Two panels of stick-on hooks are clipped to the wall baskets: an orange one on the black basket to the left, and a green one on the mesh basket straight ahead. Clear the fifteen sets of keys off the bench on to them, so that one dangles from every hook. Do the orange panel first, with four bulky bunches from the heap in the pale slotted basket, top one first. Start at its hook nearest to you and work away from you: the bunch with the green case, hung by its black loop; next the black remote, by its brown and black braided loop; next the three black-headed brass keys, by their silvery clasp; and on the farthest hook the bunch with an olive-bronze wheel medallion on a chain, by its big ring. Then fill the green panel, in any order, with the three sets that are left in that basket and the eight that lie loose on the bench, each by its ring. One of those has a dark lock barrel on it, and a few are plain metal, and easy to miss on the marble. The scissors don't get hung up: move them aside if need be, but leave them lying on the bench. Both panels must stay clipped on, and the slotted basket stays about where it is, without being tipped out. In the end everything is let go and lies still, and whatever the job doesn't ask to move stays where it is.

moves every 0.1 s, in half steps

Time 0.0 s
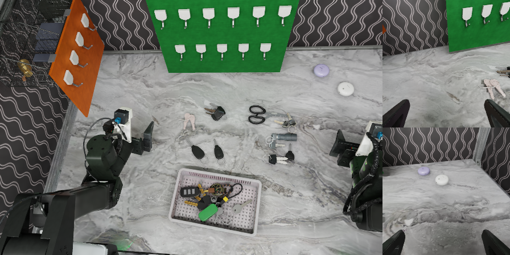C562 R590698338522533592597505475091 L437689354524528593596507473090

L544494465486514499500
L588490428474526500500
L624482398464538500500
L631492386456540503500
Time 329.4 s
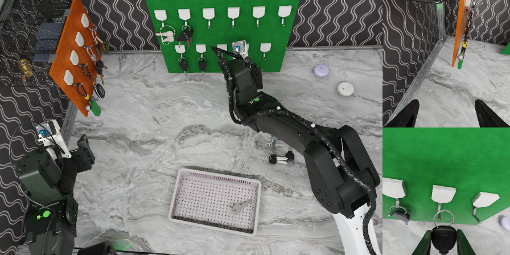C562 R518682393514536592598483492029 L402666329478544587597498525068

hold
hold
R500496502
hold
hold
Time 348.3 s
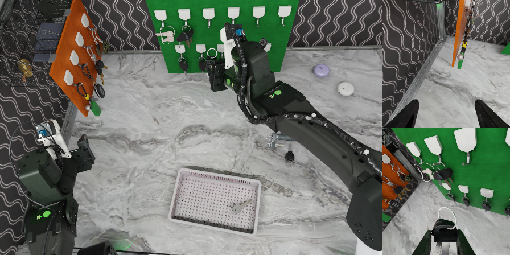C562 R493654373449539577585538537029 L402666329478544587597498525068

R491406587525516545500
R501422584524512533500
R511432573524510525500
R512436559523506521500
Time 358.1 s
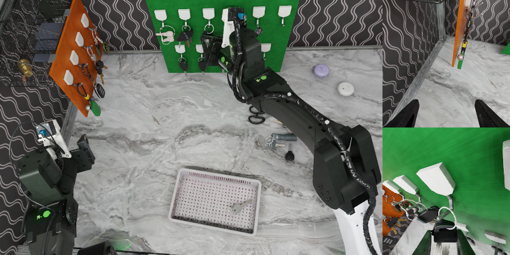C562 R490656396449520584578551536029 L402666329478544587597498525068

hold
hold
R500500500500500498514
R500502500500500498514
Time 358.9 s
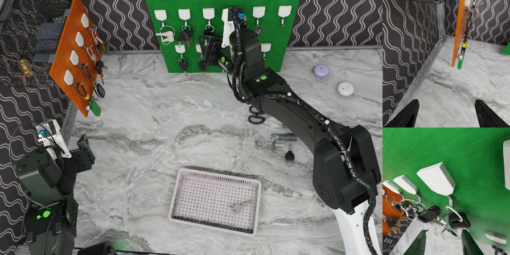C562 R490656396449520584578551536041 L402666329478544587597498525068

hold
hold
hold
hold
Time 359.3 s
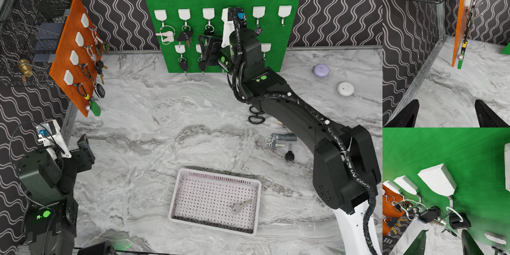C562 R490656396449520584579550536041 L402666329478544587597498525068

hold
R506490476
R513476451
R523464426496500498500
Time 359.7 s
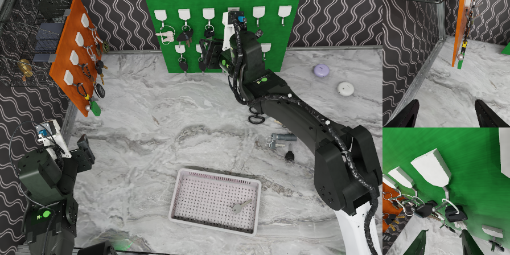C562 R491659394449524583580550535041 L402666329478544587597498525068

R531432412500502500500
R556436398490506495500
R575468389477510485500
R597526382458514475500
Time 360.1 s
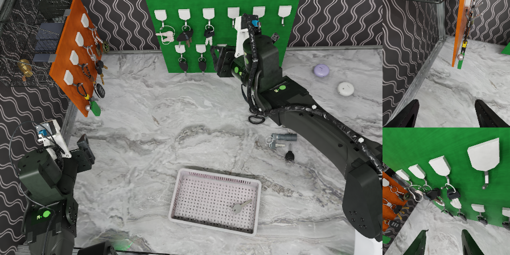C562 R498652382451528583581549532041 L402666329478544587597498525068

R611574383446516467500
R619610382436518464500
R627626382432520462500
R629628380432520462500
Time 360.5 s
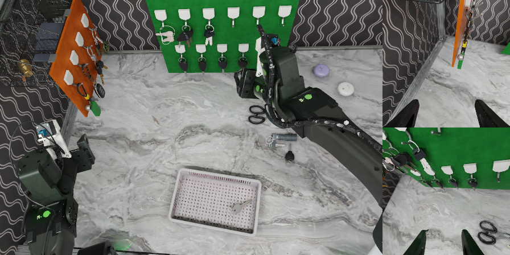C562 R513661367462554575590542515041 L402666329478544587597498525068

R627626376432518462500
R624626372432516464500
R624626370434516466500
R618626372436514468500
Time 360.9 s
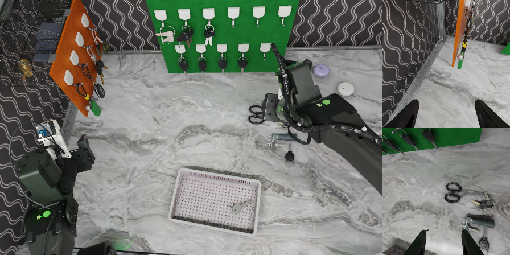C562 R533681350481582553596527494041 L402666329478544587597498525068

R610622375438512470500
R580602403450508475500
R553586425459504481500
R529574444467500484500
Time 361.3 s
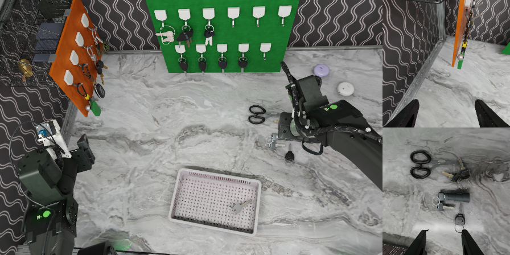C562 R543693340490593536598516486041 L402666329478544587597498525068

R521582453467500486500
R521588453465500486500
R521588453467500486500
R521584453467502486500
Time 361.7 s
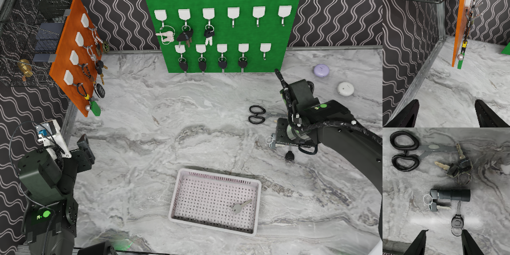C562 R543703338493596527598511485041 L402666329478544587597498525068

R521584453467502486500
R521564457473502488500
R519542459479502489500
R518522463485502491500
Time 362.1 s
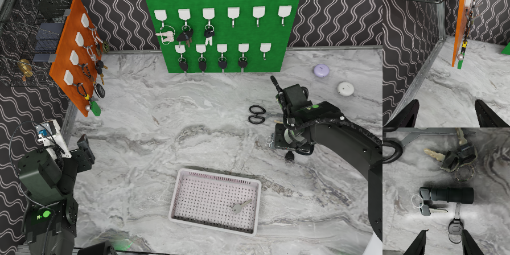C562 R544710337496598520599507485041 L402666329478544587597498525068

R518518465486502493500
R518518465486502493500
R518518465486502493500
R518518463486502493500
R518518465486502493500
R516518467488502493500
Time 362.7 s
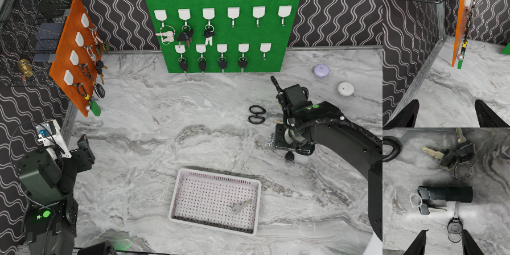C562 R544710337496598519599507484041 L402666329478544587597498525068

R516518467488502493500
R514518469488502493500
R514518469488502493500
R514518469488502493500
R514516469490502495500
R514516469490502495500
R512514473490502495500
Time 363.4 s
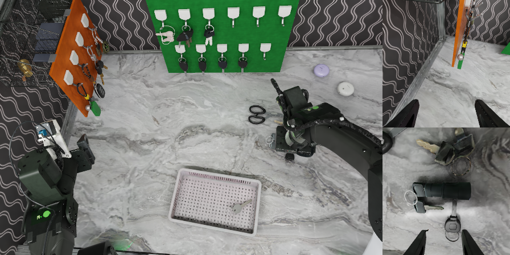C562 R545711335497598518599506484041 L402666329478544587597498525068

R509508479492502497500
R509508481494500496500
R509508483494502496500
R507506484494502496500
R507506484494502496500
R507506484494502496500
R507506484494502496500
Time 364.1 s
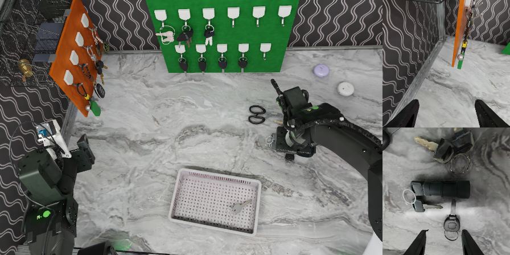C562 R545711334498599517599505484041 L402666329478544587597498525068

R507506484494500496500
R507506486
R505506490
R503506490
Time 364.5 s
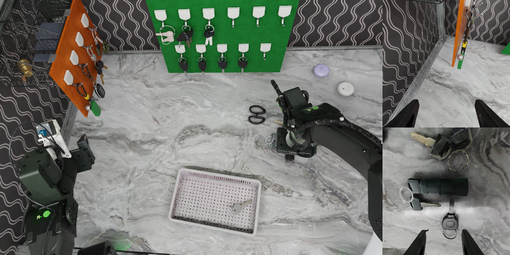C562 R546711334499599515599504484041 L402666329478544587597498525068

R503506492
R503506492
R503506492
R503506492
R505510490496502498500
R505516490494502498500
R507520490494502498500
R507522492494504498500
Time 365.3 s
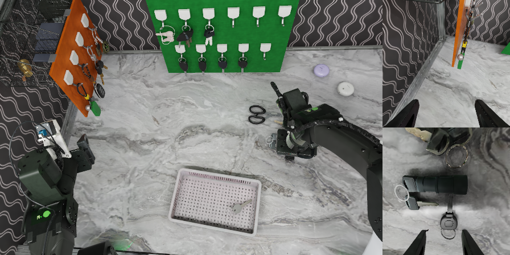C562 R546713332499599513599503484041 L402666329478544587597498525068

R507522492494504498500
R506520496494504498500
R504520498494504498500
R504522496494504498500
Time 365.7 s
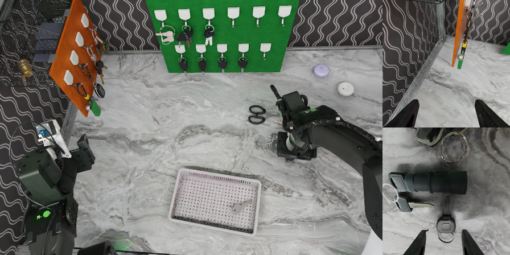C562 R547716331501599510599501483041 L402666329478544587597498525068

R504520496494502498500
R504518496494502498500
R504518496
R504520496494502498500
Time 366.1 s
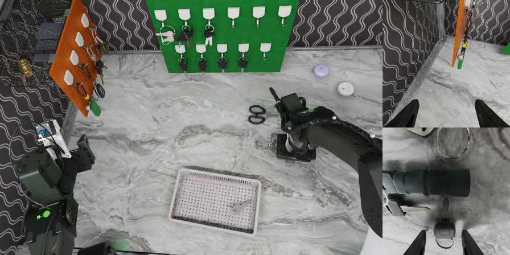C562 R547718330501600508599500483041 L402666329478544587597498525068

R504520496494502498500
R504520496494502498500
R504514498
R500500500500500500500
hold
R500498500
R500496500
R500494500
R500494500
R500494500
R500494500
R500496500
R500494500
R500494500
R500496502
R498494502
R498494502
R498494502
R498494502
R498494502
R498494502
R498494502
R498494502
R498496502
R500498502500500500495
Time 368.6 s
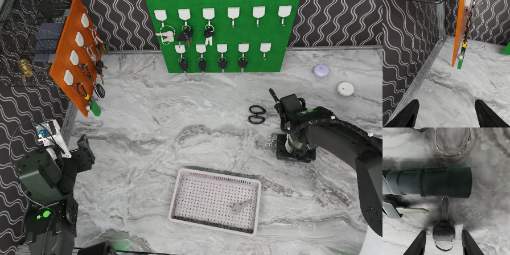C562 R547719330502600506599499483041 L402666329478544587597498525068

R500500502500500500495
R500500502500500500494
R498500502500500500494
R498500504502500500494
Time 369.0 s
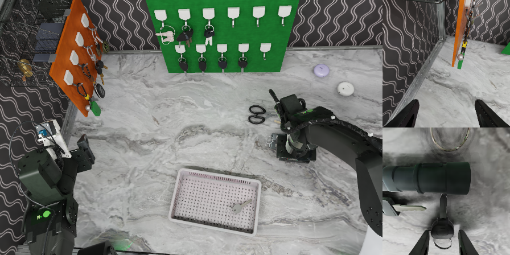C562 R548719329502600505599498483033 L402666329478544587597498525068

R498500504502500500494
R498500506502500500494
R498500506502500500494
R498500506502500502494
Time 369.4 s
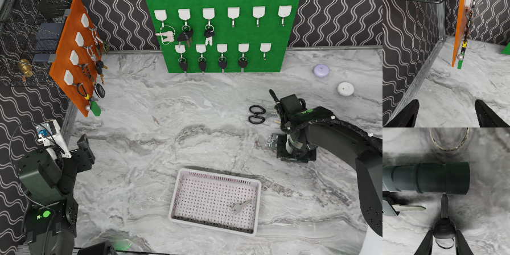C562 R548719329503600505599498483026 L402666329478544587597498525068

R498500506502500502494
R498500506502500502495
R496500506502500502495
R496500506502500502507
